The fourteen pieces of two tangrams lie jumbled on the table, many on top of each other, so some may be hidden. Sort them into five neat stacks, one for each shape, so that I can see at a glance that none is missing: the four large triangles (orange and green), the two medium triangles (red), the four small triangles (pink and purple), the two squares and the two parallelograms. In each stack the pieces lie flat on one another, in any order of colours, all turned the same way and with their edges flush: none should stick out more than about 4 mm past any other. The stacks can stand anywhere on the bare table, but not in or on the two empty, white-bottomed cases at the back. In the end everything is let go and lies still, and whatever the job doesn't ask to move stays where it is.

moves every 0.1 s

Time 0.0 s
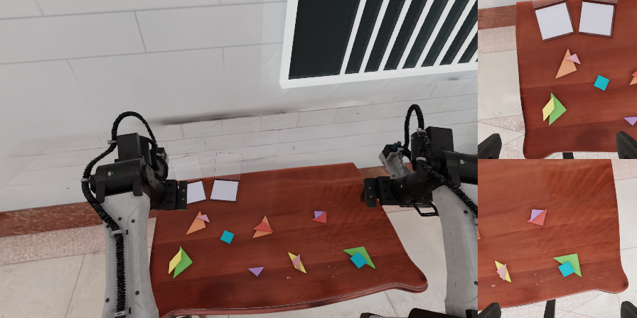C545 R587631345500590544600501498094 L448629345499589546600500502094

R498504504498504502500
R496509507497508503500
R491522518492518506500
R486533527489526508500
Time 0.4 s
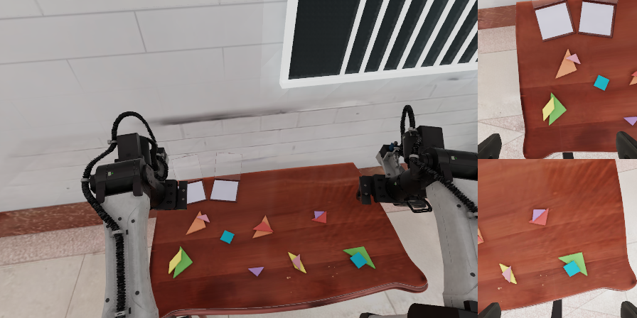C545 R585634348500592539599504490094 L448629345499589546600500502094

R482550537485533508460
R482561542483537506460
R482569544483541504463
R482573545483543502483
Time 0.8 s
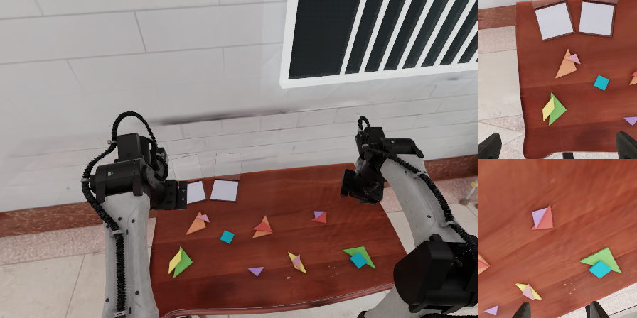C545 R578655361502598518591506459043 L448629345499589546600500502094

R482577545485544499491
R481578547486545497500
R482572545489537494500
R484568541490530493500
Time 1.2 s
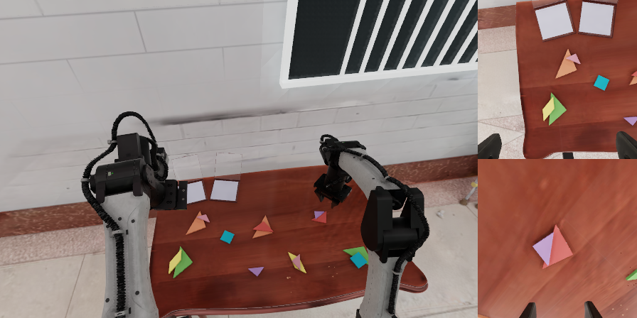C545 R571683376506600498570494429038 L448629345499589546600500502094

R490549527492519494500
R494533517494511495500
R499513506496506496500
R501502501498503496500
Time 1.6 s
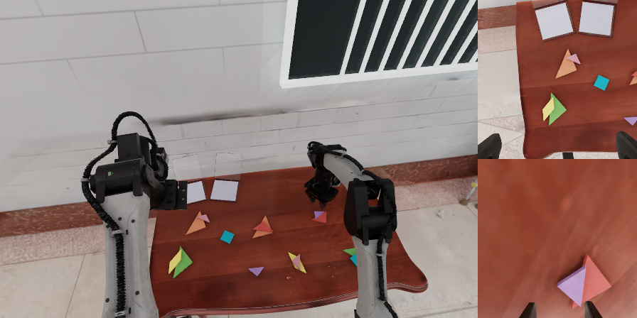C545 R569695383507599493562490422038 L448629345499589546600500502094

R501499496497502496500
R501499494497501497500
R501499494497501497500
R501499494496501497500
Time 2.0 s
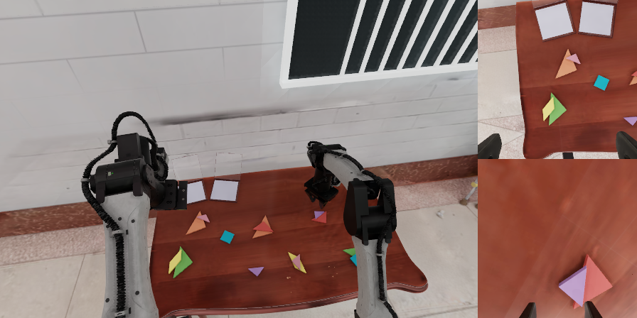C545 R569695383508599493561490421038 L448629345499589546600500502094

R501499494496500497500
R501500494496500498500
R502502492496500499500
R502502494497500499500
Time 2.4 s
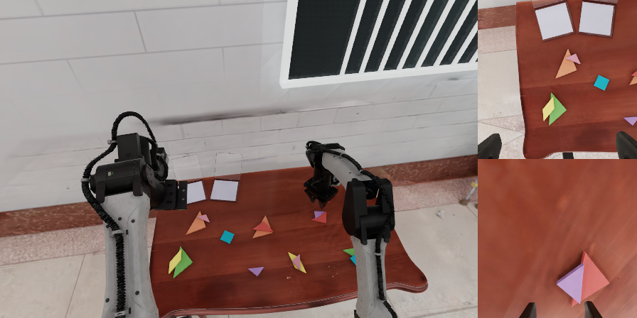C545 R569694383510599491560487421038 L448629345499589546600500502094

R502502496
R501502498
R500502499
R500502499
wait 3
R499506496498500500500
R499512493496501500500
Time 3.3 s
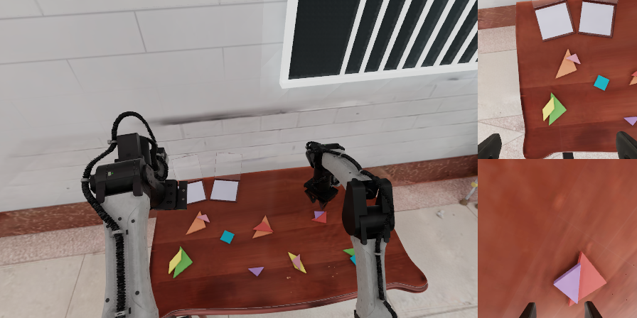C545 R569694382510599491560486421038 L448629345499589546600500502094

R499517491495501500500
R498520490494500500500
R498517492495500500500
R498514495497500500500
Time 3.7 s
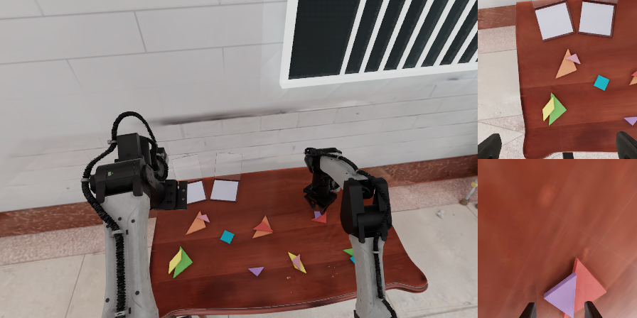C545 R569700379511598484560481422038 L448629345499589546600500502094

R497510497
R498508498499500501500
R497506500
R497505501
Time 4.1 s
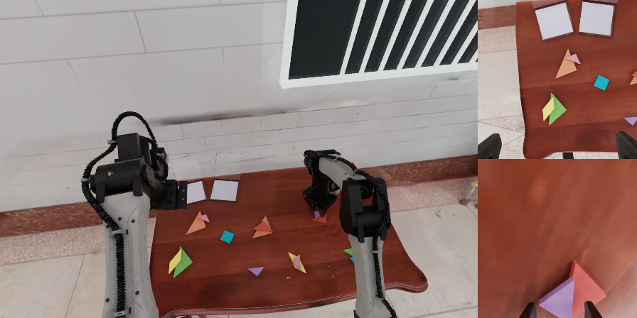C545 R569701378511598482560479423038 L448629345499589546600500502094

R497504502
R497503502
R497503502
R498503502
R498502502
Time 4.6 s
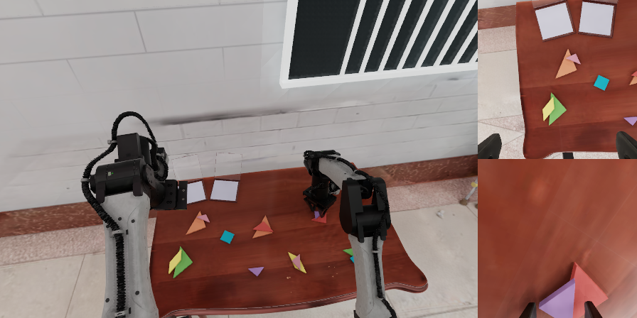C545 R569702378511598482560479423038 L448629345499589546600500502094

R498501502
R498501501
R498500500
R498500500
